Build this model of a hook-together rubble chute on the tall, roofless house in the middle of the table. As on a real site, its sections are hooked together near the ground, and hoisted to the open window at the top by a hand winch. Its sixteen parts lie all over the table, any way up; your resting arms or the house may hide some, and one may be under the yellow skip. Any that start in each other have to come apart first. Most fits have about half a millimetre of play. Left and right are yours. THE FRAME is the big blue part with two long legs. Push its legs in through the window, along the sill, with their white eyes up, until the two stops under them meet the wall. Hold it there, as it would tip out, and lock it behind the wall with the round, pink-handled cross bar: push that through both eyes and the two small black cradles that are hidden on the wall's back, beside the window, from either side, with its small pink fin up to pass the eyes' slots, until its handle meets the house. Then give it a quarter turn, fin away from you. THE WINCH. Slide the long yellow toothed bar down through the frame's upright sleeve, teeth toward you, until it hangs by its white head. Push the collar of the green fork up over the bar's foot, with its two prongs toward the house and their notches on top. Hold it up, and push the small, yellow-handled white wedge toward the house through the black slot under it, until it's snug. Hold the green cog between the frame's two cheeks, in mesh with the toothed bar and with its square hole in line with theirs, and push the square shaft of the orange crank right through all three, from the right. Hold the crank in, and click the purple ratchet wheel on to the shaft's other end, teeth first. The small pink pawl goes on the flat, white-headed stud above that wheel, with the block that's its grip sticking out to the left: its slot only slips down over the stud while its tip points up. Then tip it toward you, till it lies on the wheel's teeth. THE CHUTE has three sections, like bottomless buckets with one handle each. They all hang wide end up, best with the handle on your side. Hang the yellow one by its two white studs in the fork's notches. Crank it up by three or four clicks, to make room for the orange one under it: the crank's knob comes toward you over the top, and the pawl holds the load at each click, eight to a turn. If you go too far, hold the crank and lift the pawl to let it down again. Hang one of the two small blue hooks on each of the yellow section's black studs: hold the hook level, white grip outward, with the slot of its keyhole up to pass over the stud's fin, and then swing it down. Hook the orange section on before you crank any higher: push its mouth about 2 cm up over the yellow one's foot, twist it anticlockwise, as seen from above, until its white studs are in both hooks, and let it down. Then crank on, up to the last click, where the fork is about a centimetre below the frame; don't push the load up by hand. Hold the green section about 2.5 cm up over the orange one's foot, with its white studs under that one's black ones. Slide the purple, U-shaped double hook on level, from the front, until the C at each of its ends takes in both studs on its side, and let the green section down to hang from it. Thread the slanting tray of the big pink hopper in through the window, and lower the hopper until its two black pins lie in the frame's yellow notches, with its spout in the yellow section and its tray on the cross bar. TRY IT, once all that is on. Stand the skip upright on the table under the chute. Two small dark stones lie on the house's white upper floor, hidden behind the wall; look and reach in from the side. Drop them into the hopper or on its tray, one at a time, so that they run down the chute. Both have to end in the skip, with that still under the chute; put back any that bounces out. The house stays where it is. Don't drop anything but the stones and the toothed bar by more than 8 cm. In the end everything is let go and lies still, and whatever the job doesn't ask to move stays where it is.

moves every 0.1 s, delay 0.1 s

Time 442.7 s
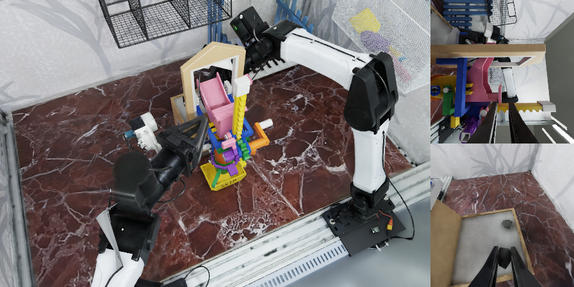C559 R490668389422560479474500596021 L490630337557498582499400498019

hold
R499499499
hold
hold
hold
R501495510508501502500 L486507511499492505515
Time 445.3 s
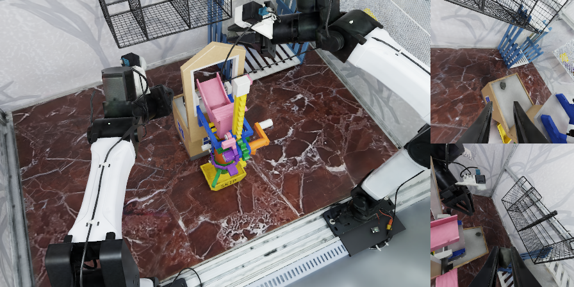C559 R504620388409531527506446584021 L465653374530555578591459494034

R519464478501510510500 L507521507493525524500
R520469476497510510500 L509520504494527520500
R520473474494510509500 L513519502494529517500
R518483470487509506500 L515518500495531514500
R516493466481508503500 L515518498496531513500
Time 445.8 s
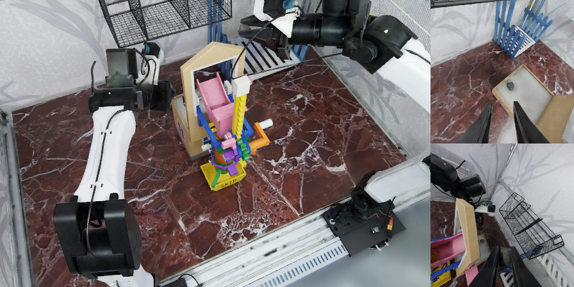C559 R509607376407522531516449584021 L466658381534567566594484469034

R512503467478507499500 L517518496496533511500
R509506469477506496500 L519519494496534510500
R507508471477505494500 L519518494496533508500
R506511473478504493500 L519518492496532507500
R501521479479503489500 L517515495497527505500
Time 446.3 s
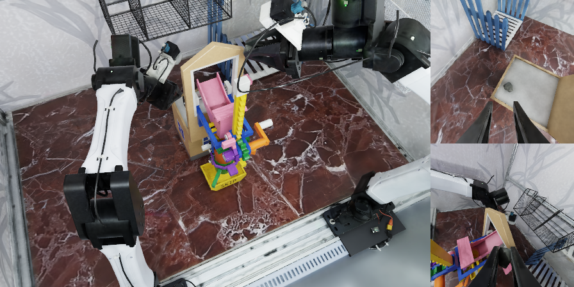C559 R510607361408532522513472595021 L470663384543574552578497438034

R495531485480502486500 L516513498497522504500
R491535492482501484500 L514510496497515502500
R489535494484501483500 L512508493496510500500
R484528499490501488500 L510506490496507498500
R479521501495502494500 L508504492496505497500
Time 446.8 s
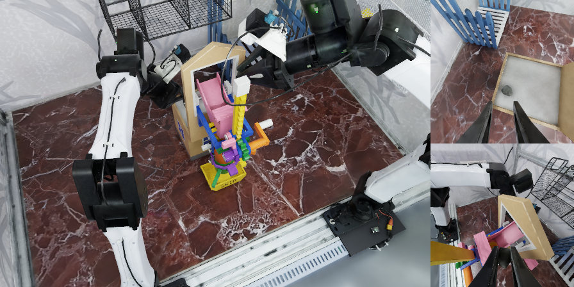C559 R506618355416553510508493599021 L472665385547577543565503424034

R479519502498502497500 L508504494496504497500
R479517503500502499500 L508504494496503497500
R485511506502503500500 L506504495496502497500
R490505508503504501500 L505504496497501498500
R494499508504504502500 L503503498
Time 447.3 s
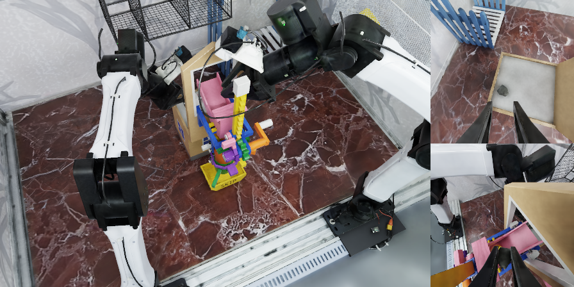C559 R499626353420559504504499600021 L474666384550577540563500422034

R496497508504504503500
R497497507504504502500
R497498507503504502500
R498497505503503502500
R499497504502502502500
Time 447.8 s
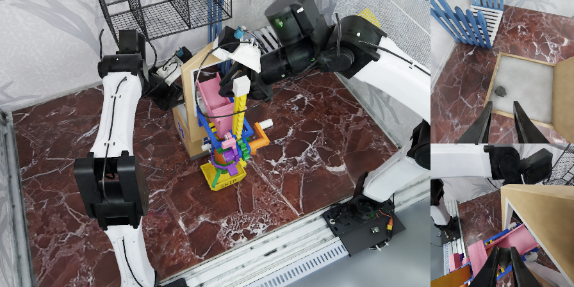C559 R498626354419558507506497600021 L474666383550577539562499422034

R500497502
R501496500
R502497499
R502498499
R502498498
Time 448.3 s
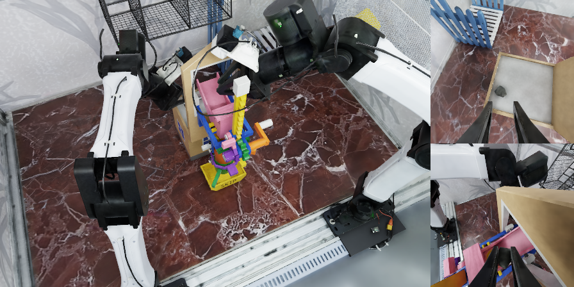C559 R498626355419558509508496600021 L474666383550577539562499422034

R502498498
R501499499
R501500499
hold
hold
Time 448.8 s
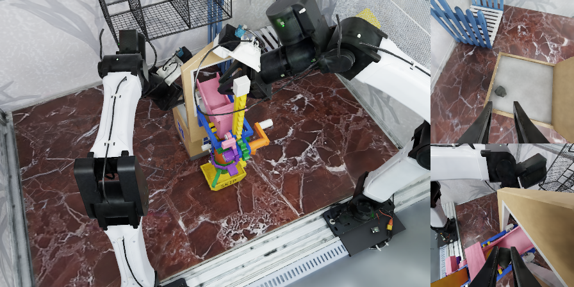C559 R498625355418557509508496600021 L474666383550577539562499422034

R497502500
R495503501500501501500
R494503501
R494505500
R495504500500500500500
R495505499
R496503500
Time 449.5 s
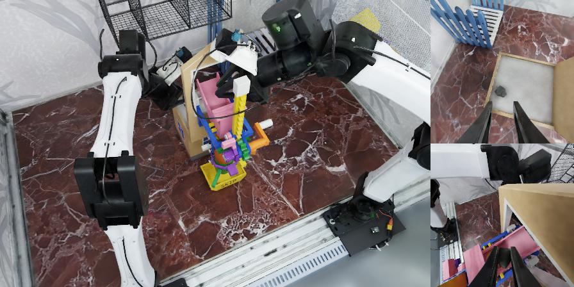C559 R497627355418557508508496600021 L474666384550577539562499422034

R497502501
R498500502
R498500502
R498500502
R498500502
R498501502
R498501501
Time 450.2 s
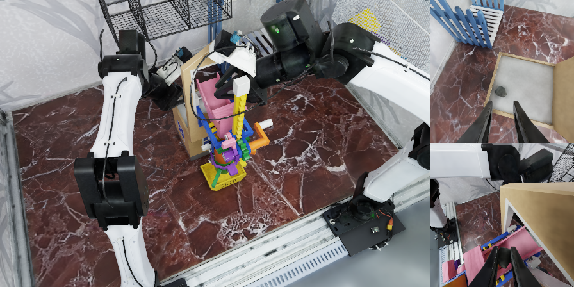C559 R496628354418557508508496600021 L474666384550577539562499422034

hold
hold
hold
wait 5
R500501501500500499515
R500501501500500499515
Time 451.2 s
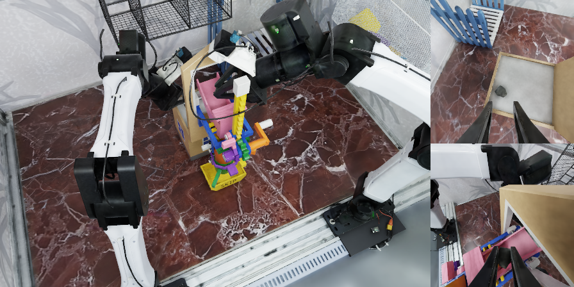C559 R496628354418557509508496600024 L474666384550577539562499422034

R500501501500500499509
hold
hold
R501498500
R501498500
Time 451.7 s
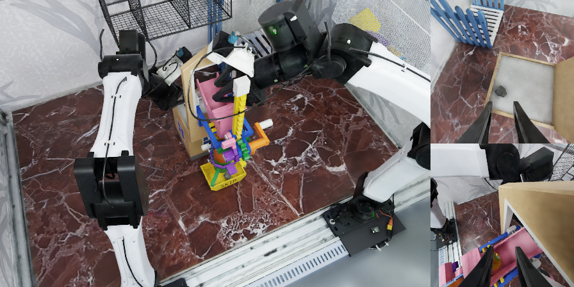C559 R496628355418557509508496600035 L474666384550577539562499422034

hold
hold
R501502499
R501502499
hold
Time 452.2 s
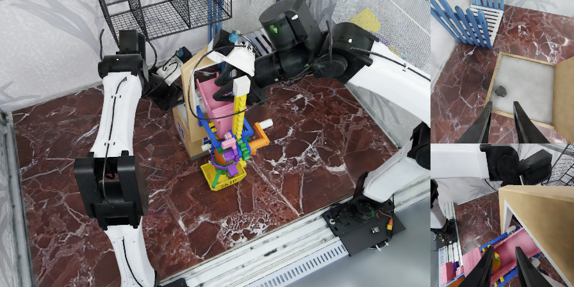C559 R496628355418557509508496600035 L474666384550577539562499422034

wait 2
L500502502
L501505504
L503508506
L504512508
L507515508
L508515508
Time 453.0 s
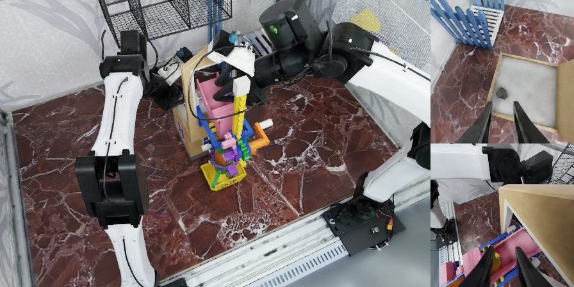C559 R496628355419557509508496600035 L475668385550577539562499422034

L508514508
L508513508
L507513508
L507513507
L505510505
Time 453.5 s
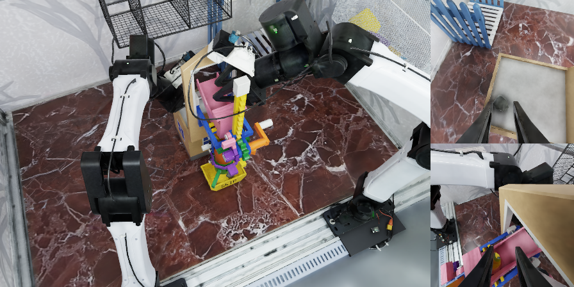C559 R496628355419557509508496600035 L478673387550577539562499422034

L503507502499500500500
L501504501
L501502501
L501502501
L501502501
L500502501500500500495
L500502502500500500495
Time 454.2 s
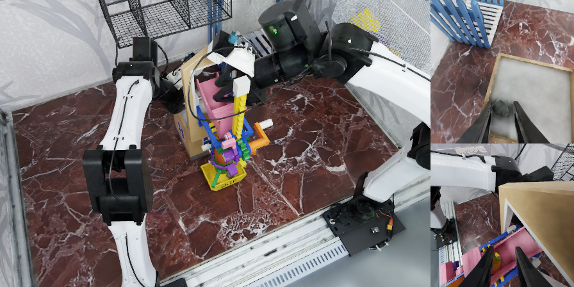C559 R496628355419558509508496600035 L479674387550577539562499422033

L501502502500500500495
L500501501500500500495
L500500501500500500495
L500499501500500500495
L500499501500500500495
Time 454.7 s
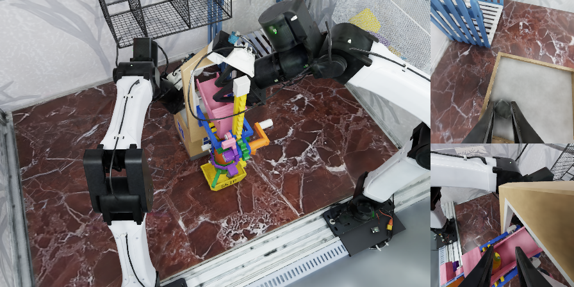C559 R496628355419558509508496600035 L479675387550577538562498422026

L500499501500500500495
L500499501500500500508
L500493497499500500500
L500487494497500500500
L500478496499500500500
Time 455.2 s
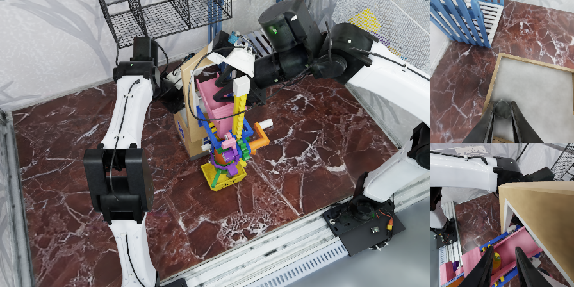C559 R496628355419558509508496600035 L479675387550578538562498422026

L501472499501500499500
L501481498
L501491496
L501500495497501499500
L501501495
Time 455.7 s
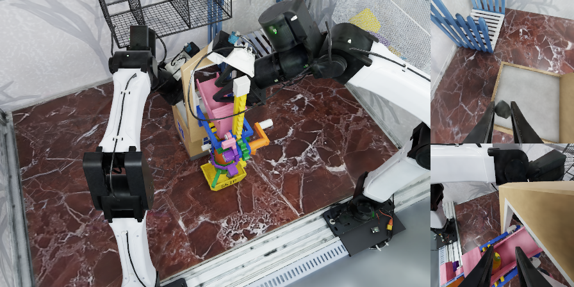C559 R496628355419558509508496600035 L479667388550577540562500422026

L501499496
L501497496
L501496497
L501496498
L501496499
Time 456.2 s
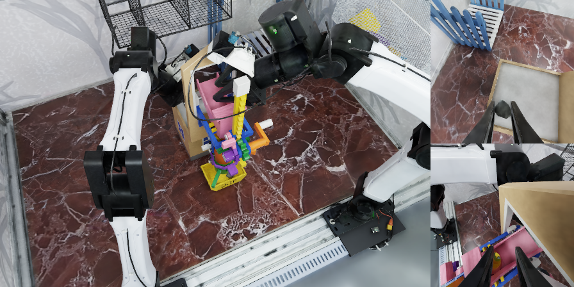C559 R496628355419558509508496600035 L479668388550578538562498422026

L501495499
L500495500
L500496500
L500496500
L500498500
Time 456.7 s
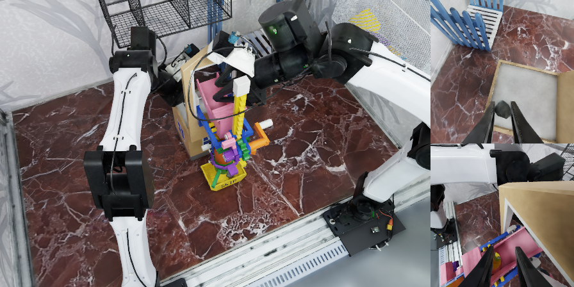C559 R496628355419558509508496600035 L479668387551577538562497422026

L500498500
L499498500
L499498500
L500498500
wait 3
L499498500
hold
R510496498500499499500 L498487502503497499500
R520492496499499498500 L496476503506494497500
R527481498500500501500 L494466503509492495500
R530472499502502504500 L493462502510491494500
R535474504503506507500 L491461501510490493500
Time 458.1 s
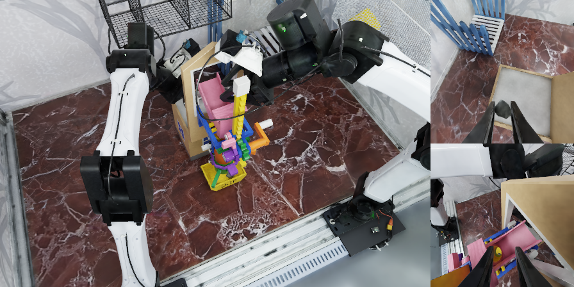C559 R501626354419558510509496600035 L479661387552574544564501423026

R539483506503509507500 L490462502509489493500
R540504509499511502500 L489465503509489493500
R535519513497513498500 L490466503509489493500
R526524514495512495500 L490472503507490494500
R526528515494512494500 L490472503507490494500
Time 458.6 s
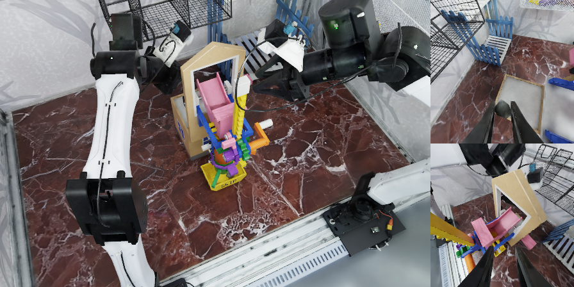C559 R517623355418553520520494598035 L477645385551563558571507430026

R529528515494513494500 L489472503507490494500
R533530514494513494500 L488472502507490494500
R535530511493513493500 L488471502508491495500
R535531511493513493500 L488471502508491495500
R535534510492513492500 L488472502508491495500
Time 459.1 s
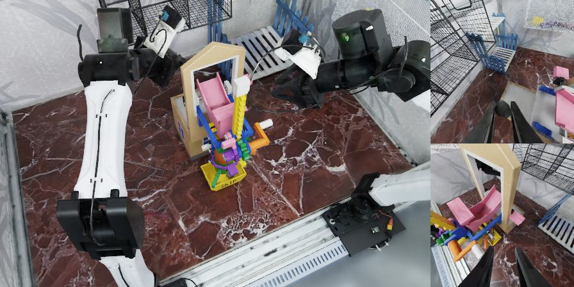C559 R529632360425559530535497594035 L475632383550553568577510437026

R536536509492513492500 L488475498508492497500
R536536508491513492500 L488477495509493500500
R535535507491512492500 L489479492509494502500
R535535506491512492500 L489480489510494503500
R535536504491512492500 L488482487510494504500
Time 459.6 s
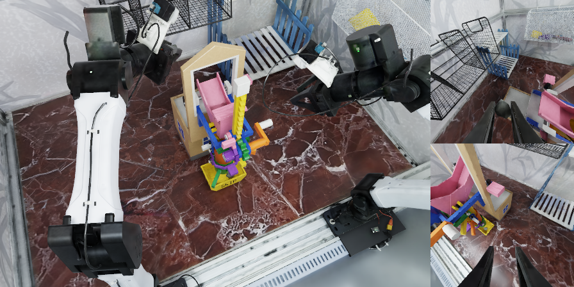C559 R543644364435567537551500586035 L474621378548544575579515441026

R534537503491511493500 L487484486510494505500
R535536502491511493500 L487482485511494506500
R534536502491511493500 L487482484511494507500
R530532500491509494500 L487484485510495507500
R527530500491509495500 L487486480509495507500
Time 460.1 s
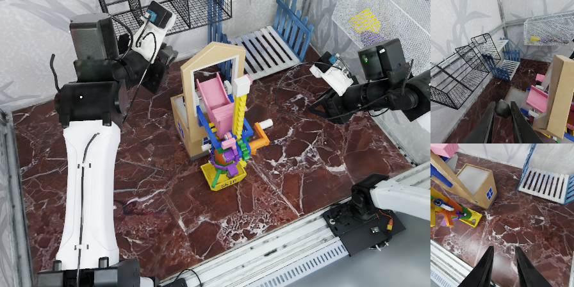C559 R557657367449574543566503575035 L473612368545537581579525444026

R526527500492509496500 L488488475508495507500
R516519499493505497500 L494498470502496505500
R508512496495501498500 L499505468496498504500
R501506496496498499500 L500513479493498503500
R500505496496498500500 L505525481485499501500
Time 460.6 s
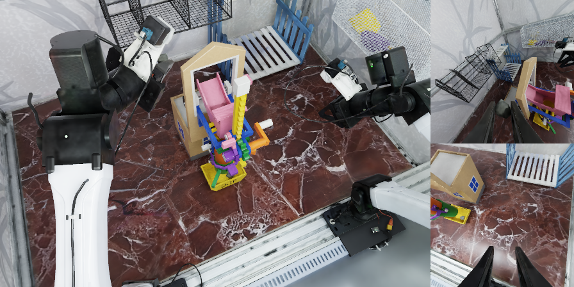C559 R566663369457578545575503567035 L473605353543532584578534447026

R499505495496498500500 L510532480479500499500
R498506495496498500500 L517533479475501499500
R499505496496499500500 L520527479474501499500
R499504497497499500500 L525525490475501499500
R500503498 L528529501474500500500
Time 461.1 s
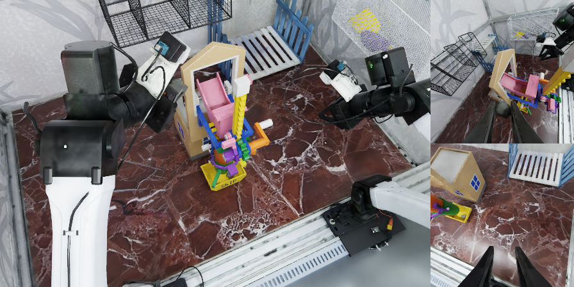C559 R565664368456579543573504568035 L481610343549547573574522436026

L530530514477500501500
L528526521481499501500
L519520520486497502500
L514517521491496502500
L511515521495495501500
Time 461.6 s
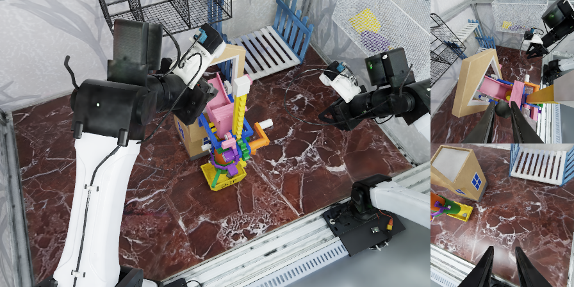C559 R565664367456579542573505568035 L494615346555560559569508428026

L510514522497496501500
L508513523499496501500
L506514523499496501500
L505515521499496501500
L505518520498496501500
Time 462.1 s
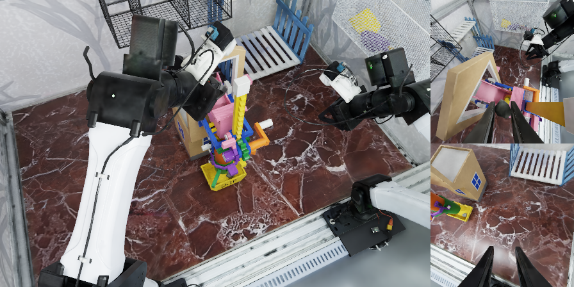C559 R565664367456579542573505568035 L498617348555561557568507427026

L505519519497497502500
L505518518497497502500
L505518518497497502500
L504517517498497502500
L502515517498496501500
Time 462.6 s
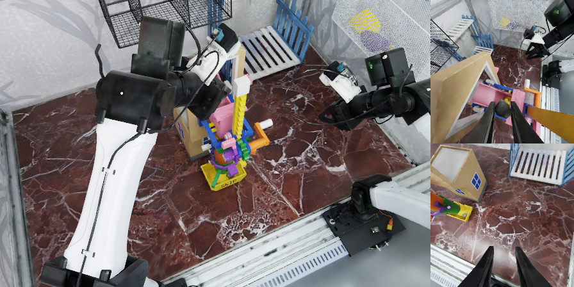C559 R565664367456579542573505568035 L500619350555562556568506427026

L501514516498496501500
L501512515498496501500
L500512515498496502500
L500512514498496502500
L500511512498497501500
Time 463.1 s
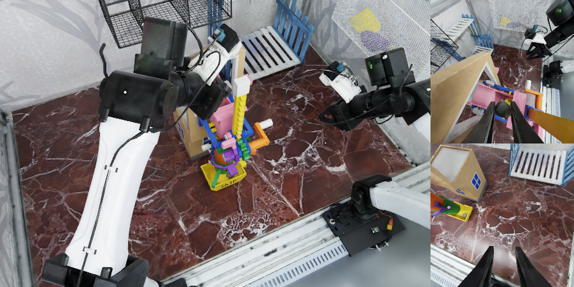C559 R565664367456579542573505568035 L501621351555562556568506427026

L500507508
L500502504
hold
hold
hold
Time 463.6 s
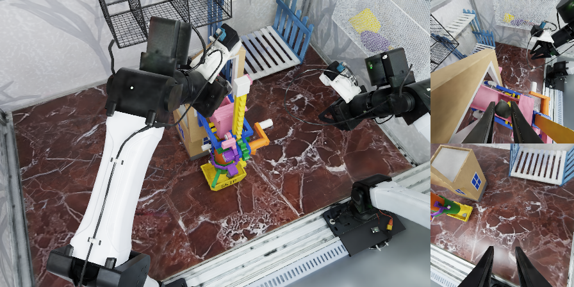C559 R565664367456579542573505568035 L501623354553563557570505429026

hold
L500500499500500500514
L500500499500500500510
L500500499500500500505
hold
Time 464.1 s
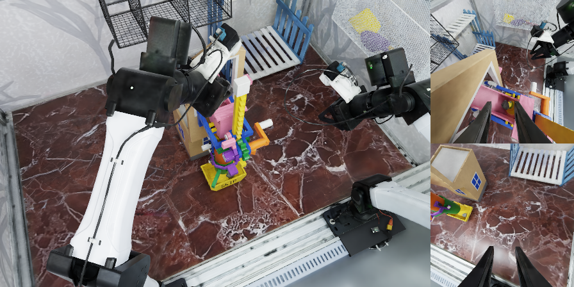C559 R565664367456579542573505568035 L501623354553563557570505429037

hold
hold
hold
hold
hold
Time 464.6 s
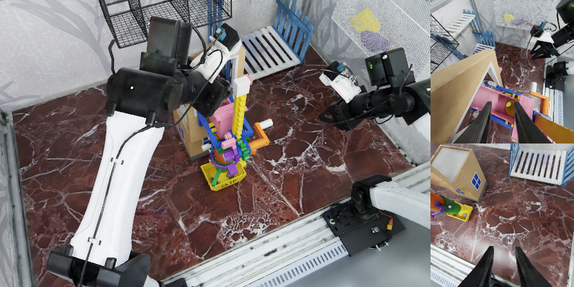C559 R565664367456579542573505568035 L501623354553563557570505429036

hold
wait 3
L492494491499501501500
L485488482498501501500
L475485477498497501500
L468483476500493500500
